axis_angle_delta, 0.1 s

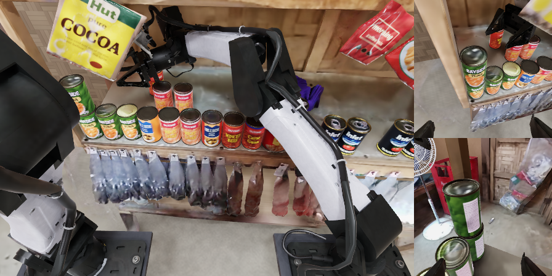R 403 246 147, -38 91 -18, 92 38 -3, 67. L 203 355 222, 84 -26 -48, -29 -96 1, 86. Camera -129 12 494, 67 1 -74, 2 -100 0

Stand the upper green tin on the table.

right position: -2.3 2.3 1.2; rotation: -0.15 -0.93 0.33 3.6; gripper: 6.8
left position: 0.0 0.0 0.0; rotation: -0.11 -0.98 0.18 0.1; gripper: 8.6
